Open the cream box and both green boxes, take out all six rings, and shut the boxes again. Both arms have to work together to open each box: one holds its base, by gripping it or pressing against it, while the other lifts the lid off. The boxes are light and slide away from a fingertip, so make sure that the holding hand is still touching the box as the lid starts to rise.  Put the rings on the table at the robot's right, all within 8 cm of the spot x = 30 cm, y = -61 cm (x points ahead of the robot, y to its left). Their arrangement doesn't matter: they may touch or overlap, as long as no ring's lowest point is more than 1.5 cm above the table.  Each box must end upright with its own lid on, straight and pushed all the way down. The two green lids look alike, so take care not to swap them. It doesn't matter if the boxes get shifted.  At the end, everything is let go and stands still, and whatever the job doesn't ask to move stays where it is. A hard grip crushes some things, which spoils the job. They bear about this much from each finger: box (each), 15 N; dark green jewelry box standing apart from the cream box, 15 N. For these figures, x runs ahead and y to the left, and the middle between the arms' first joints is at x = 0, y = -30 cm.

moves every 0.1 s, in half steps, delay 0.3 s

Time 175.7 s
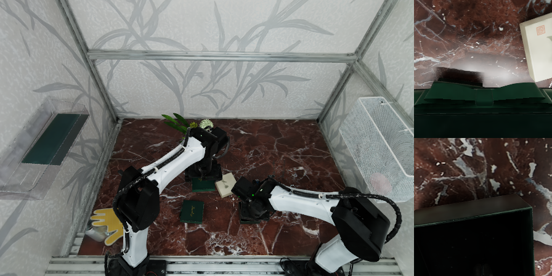C551 R548717327502599513599500484001 L500688349498600499600502508084

R504502499
R501492503499500497508
R499484504
R499466504
R499448502
R496432505
R491420508508500507500
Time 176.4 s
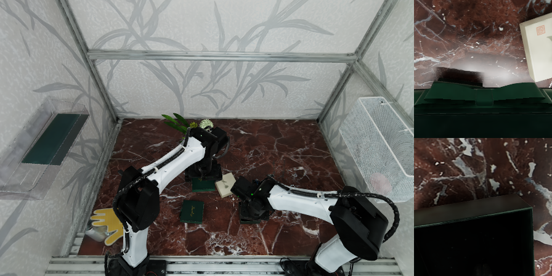C551 R549717327505599511599497484001 L500688349498600499600502508084

R491424508510500509500
R491432510510500509500
R492450512508500509500
R490462512508500509500
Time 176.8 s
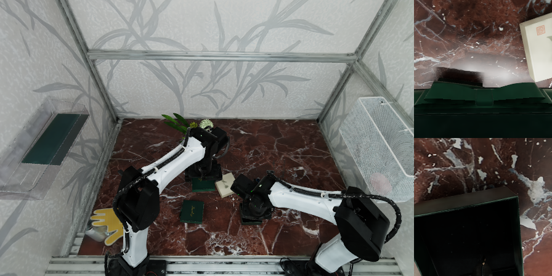C551 R550711326507599509599495484001 L500688349498600499600502508084

R488466513510500509500
R482468515512500510500
R482468515511500512500
R482468517511500512500
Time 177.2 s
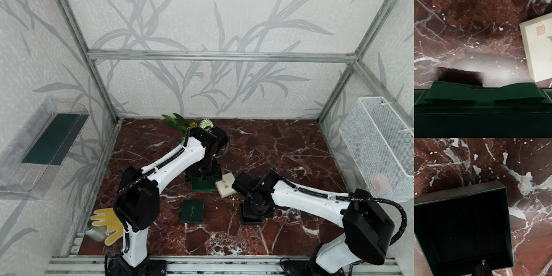C551 R551709325508599508599493484001 L500688349498600499600502508084

R484470516512502510500
R488480513508500507500
R496492507
hold
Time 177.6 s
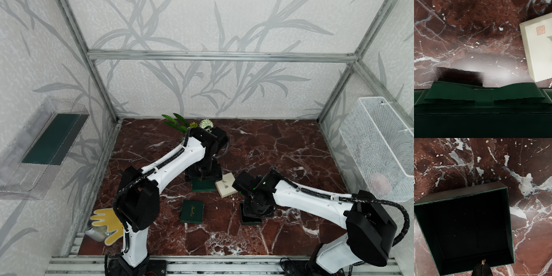C551 R549706326505599511599497484001 L500688349498600499600502508084

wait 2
R513496512500496500500
R529490522498492499500
R552480542498494499500
R565474552498498499500
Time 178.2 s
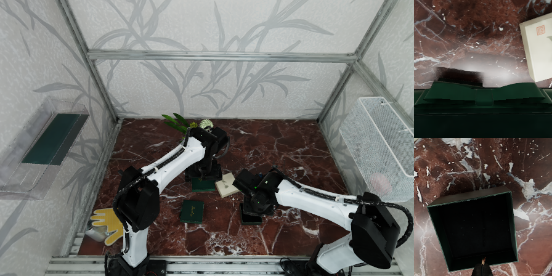C551 R549705327504599513599498484001 L500688349498600499600502508084

R580474565497510501500 L521496492503498497500
R589478570496518501500 L541494484504496495500
R593486576495526503500 L572490471509496490500
R593496578495528503500 L599486458512496487500
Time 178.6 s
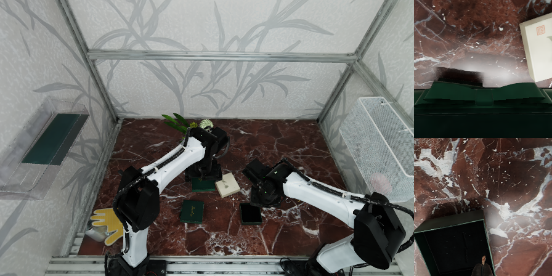C551 R560701337505599514598498479001 L500688349498600499600502508084

R586516578495530503500 L619488450516496484500
R583528577495530503500 L630490447518494483500
R569546572499528504500 L637500451521494481500
R559558571503528505500 L641510453521496481500
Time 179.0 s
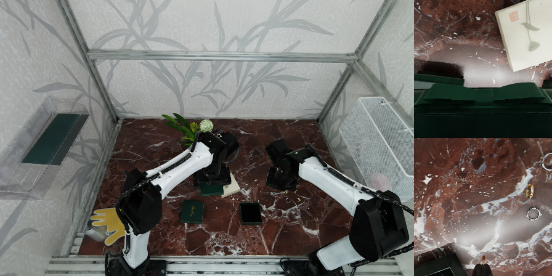C551 R577698352507599514591499459001 L513686343503600504600497507084

R539566556503520505500 L631538464521496479500
R525564546503514505500 L620560473522498476500
R511562531503508505500 L586572479519498481500
R504562520501506504500 L561578480514498490500
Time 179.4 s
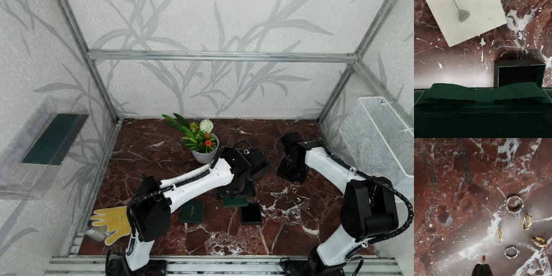C551 R590705361510599511583498445001 L535688332512599512599488503084

R501564504496504505500 L542566488511498493500
R498566493494502505500 L530556491508500494500
R498552487492502504500 L511548493504500499500
R497538484492502504500 L499548491501500503500
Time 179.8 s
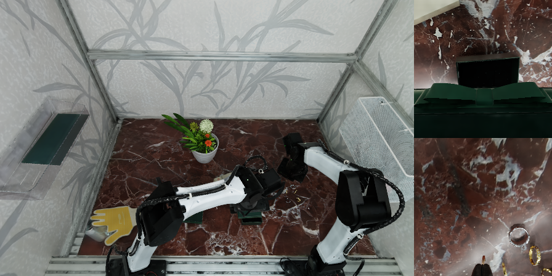C551 R592712366510599514581500442001 L545699328517597517599483501084

R495528488492502504500 L496536492
R496526486492502504500 L496526492
R496526486492500504500 L500516494
R496526486492500504500 L500514494
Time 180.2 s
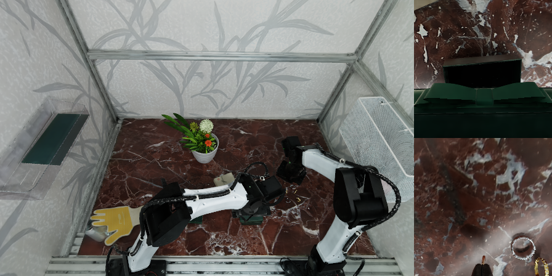C551 R592715365510599513581499442001 L545705327517597518599483500084

R496526486492500504500 L498514493
R496526486492500504500 L498512493
R496522486492500504500 L499506496
R499514491495500503500 L500504500
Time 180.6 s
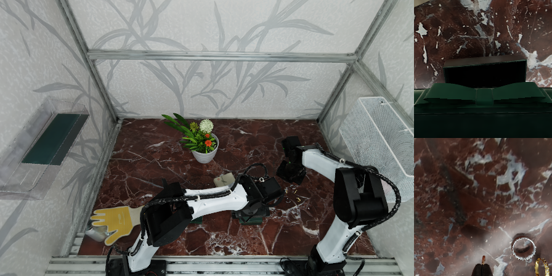C551 R592715365510599513581499442001 L545706327517597518599483500084

R499506497
hold
hold
hold
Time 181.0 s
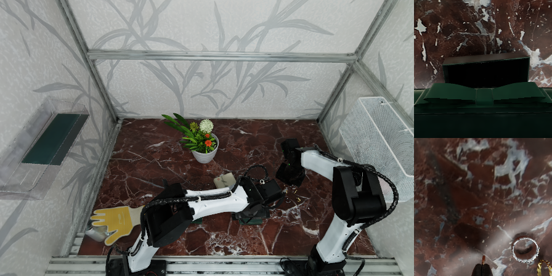C551 R592718364509599510581499442001 L546706326517597518599483500084

hold
R501500498500500500523 L502508501500496500500
R500500500500500500523 L506518502499494502500
R500500500500500500513 L506526500499494502500
L506526500
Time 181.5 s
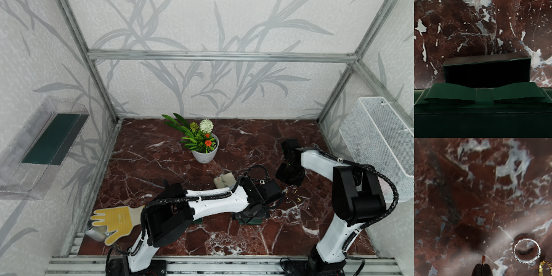C551 R591718364509599510581499442010 L545707326516597518599483501084

R500478500 L508518501
R500458500 L506514502
R510432503 L506508502
R518408508 L504504501
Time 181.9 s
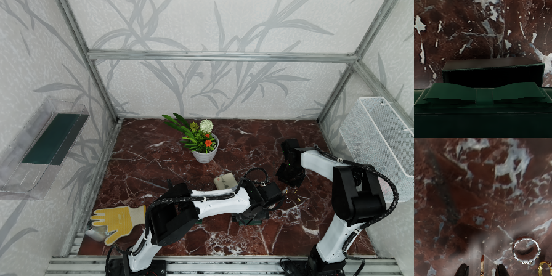C551 R591718363509599510581499442023 L546711327514597518599485503084

R539400508 L504500501
R556404501
R554422494
R545436491
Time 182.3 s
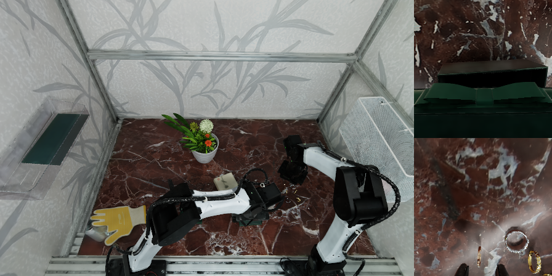C551 R594710365509599509580499440023 L546712327515597518599484503084

R521454494500494500500
R508462496502494501500
R498468499504494501500
R497470503506496500500
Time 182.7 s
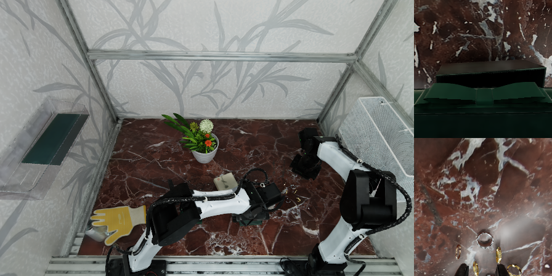C551 R603703364509599508579498439023 L546712327515597519599484503084

R496468505506496500500
R496468507508496501500
R498472506506498500500
R499482504
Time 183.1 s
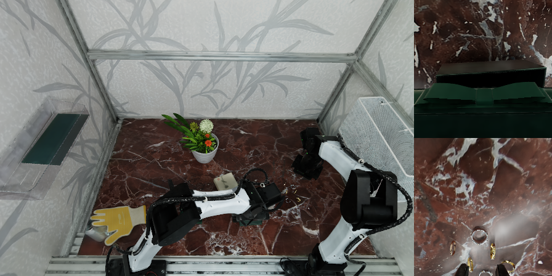C551 R603703363508599507580497440023 L546712327515597519599484503084

R499494502
hold
hold
hold
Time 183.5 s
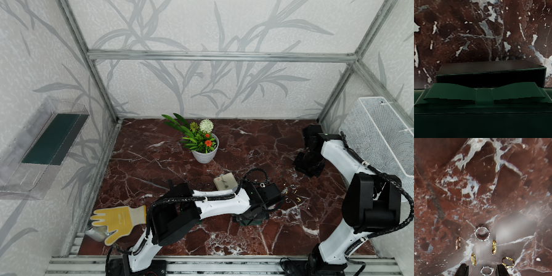C551 R603699364508599510580499440023 L546712327515597519599484503084

hold
L503500505
L504500508
L505500512
L505498516
L508494519
L512490521
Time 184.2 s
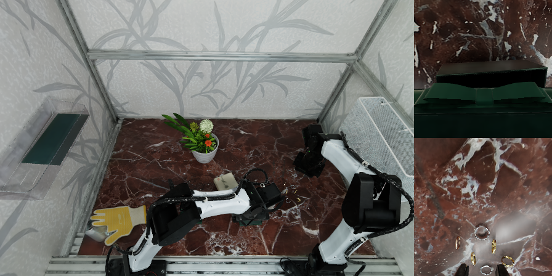C551 R603699364508599510580499440023 L546713327514597518599485503084

L518488523
L521488521
L521490519
L518490516
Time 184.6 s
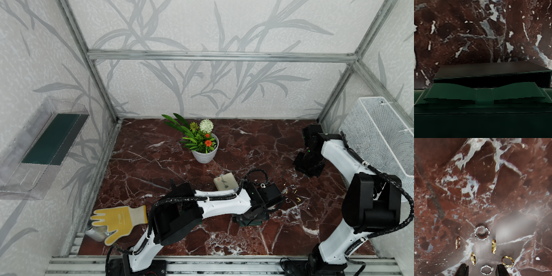C551 R603699364508599510580499440023 L547714327514597518599485503084

L513492519497500501500
L508492519
L508494519495500503500
L507498517492502504500
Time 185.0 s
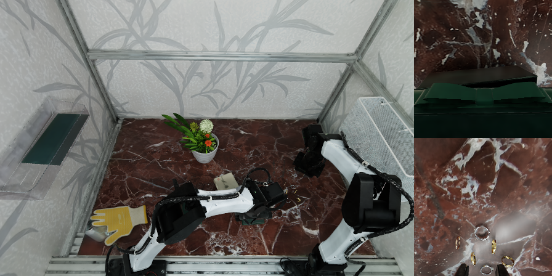C551 R603699364508599510580499440023 L550714329515597519599484504084

L509498518492502504500
L506500514491502503500
L505500512491502503500
L505500510491502501500
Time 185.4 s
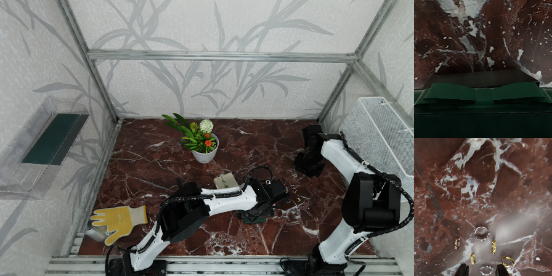C551 R603699364508599509580499440023 L551715331513598518599486504084

L507502511491502503500
L505504510491502503500
L506506513487502506500
L503506509485502508500
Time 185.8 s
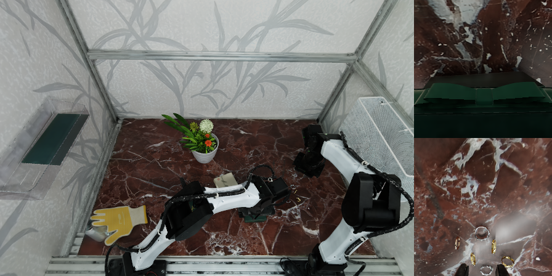C551 R603699364508599509580499440023 L552715332510598515599489505084

L503508509482502511500
L498510506479502514500
L493512502476502515500
L488512498476502517500
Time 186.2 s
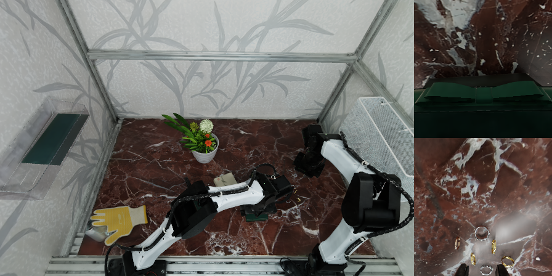C551 R603699364508599509580499440023 L554716333507599511600493505084

L484508497479502514500
L484506497484502510500
L484504497488502505500
L484504497491502503500
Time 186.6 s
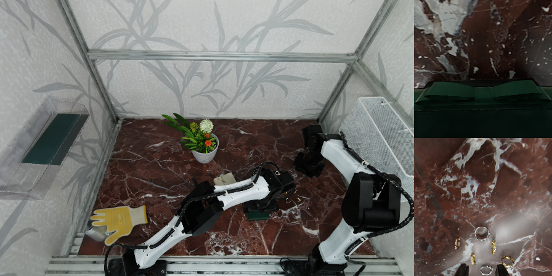C551 R603699364508599509580499440023 L555718334500600504600500506084

L486504498491500503500
L486504498491500503500
L486502498491500503500
L486504498492500504500
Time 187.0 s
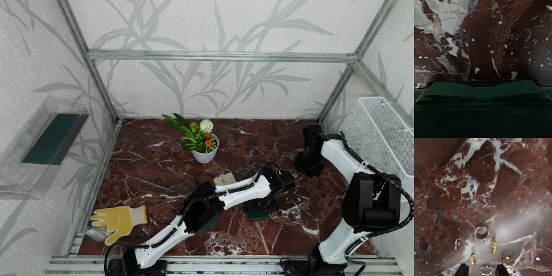C551 R603699364508599509580499440023 L555718334500600503600500505084

L490504497496500505500
L497504497
L499504496
L499504497
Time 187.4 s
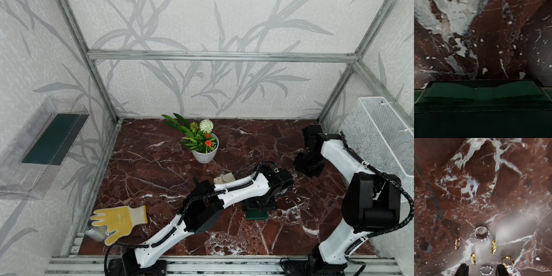C551 R603699364508599509580499440023 L553718334499600499600501505084

L499504497
L499504497
L499504497
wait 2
L498502499500500500511
L497502501500500500511
L501498503503500499507
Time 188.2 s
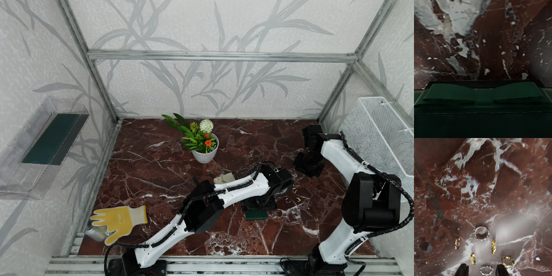C551 R603699364508599509580499440023 L553718334499600499600502505084

L507490504
L509488505504500495500
L509488505504500495500
L513472506505500491500
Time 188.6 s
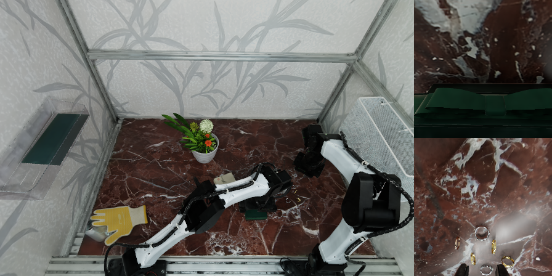C551 R603699364508599509580499440023 L552720333495600497600505505095

L515458507506500487500
L513444506506500487500
L509432505506500487500
L506416502506500487500
L500404500505500491500
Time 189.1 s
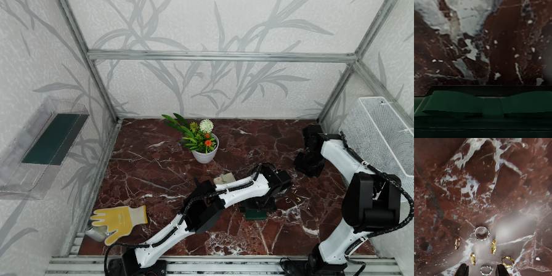C551 R603699364508599509580499441023 L552720334496600498600504505095

L486396491502500492500
L473390485502500494500
L450398473
L435412467500500500500
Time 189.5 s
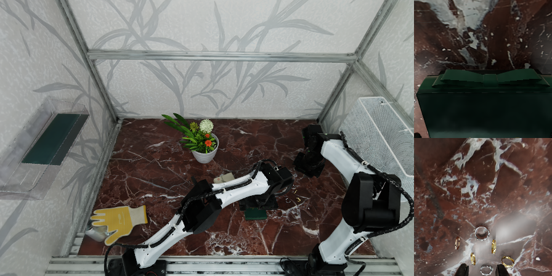C551 R603699364508599509580499441023 L552712334499600499600501505095

L437434467499500502500
L452448474499500502500
L473466485
L486476491
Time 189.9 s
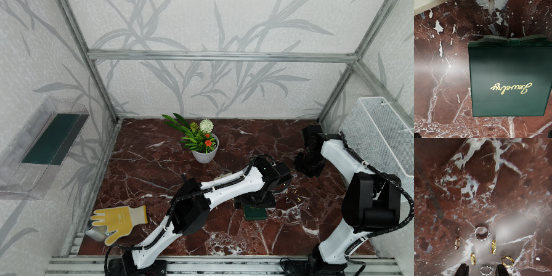C551 R603699364508599509580499440023 L543700329498600499600502505095

L493480496
L495480496
L495480496
L497478497
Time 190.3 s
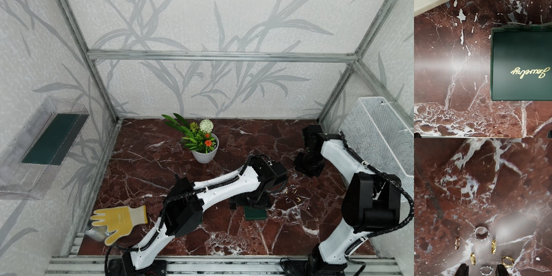C551 R603699364508599509580499440023 L541698328496600498600504505095

L497480497
L499484497
L499492497
hold
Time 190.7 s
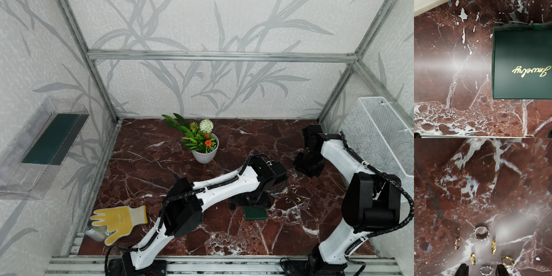C551 R603699364508599509580499440023 L540696328497600499600503505095

hold
hold
hold
hold
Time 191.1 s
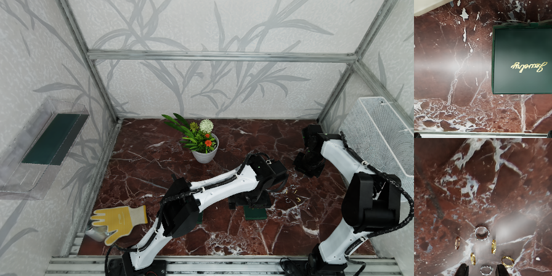C551 R603699364508599509580499440023 L540695327498600499600502505095

hold
hold
hold
hold
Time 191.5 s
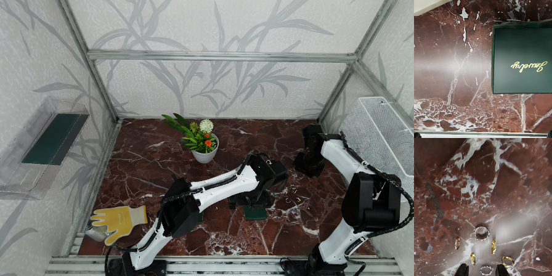C551 R603699364508599509580499440023 L540695327498600499600502505095

hold
hold
hold
hold
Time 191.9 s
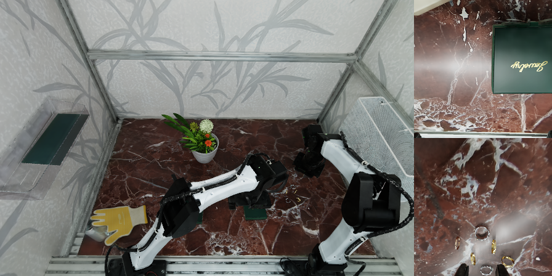C551 R603699364508599509580499440023 L540695327498600499600502505095

hold
hold
hold
hold
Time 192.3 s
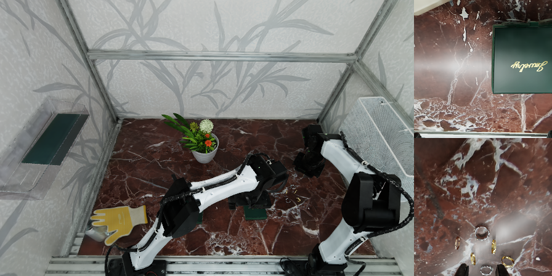C551 R603699364508599509580499440023 L540695327498600499600502505095

done
